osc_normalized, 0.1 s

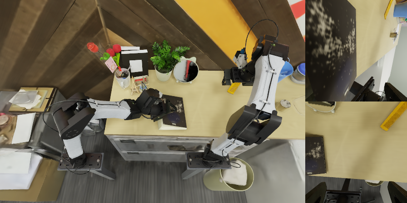R 284 -405 256, 23 7 -97, 1 -100 -7, 92. L 224 -128 89, 16 -78 -60, 5 -61 79, 85. Camera -158 -46 875, 49 0 -87, -1 -100 -1

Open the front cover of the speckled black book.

[0.000, 0.000, 0.000, 0.000, 0.000, 0.000, -1.00, 0.002, -0.042, 0.051, 0.005, 0.000, 0.002, -0.85]
